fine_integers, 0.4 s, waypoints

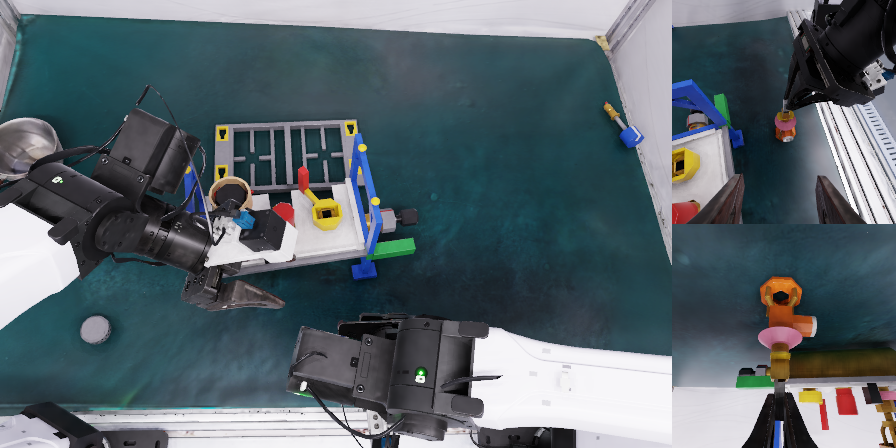R 143 -60 122, 52 0 -85, 1 100 0, 8. L 179 58 196, -15 -82 -56, -98 19 -1, 49. Camera -14 21 724, 44 -5 -90, -2 -100 5
14250,-6038,12241,169,25904,18,801,17929,5754,19582,14424,-17587,7859,4878

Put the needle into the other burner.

14261,-6030,11815,238,26000,-59,0,17931,5745,19609,14399,-17577,7868,4962
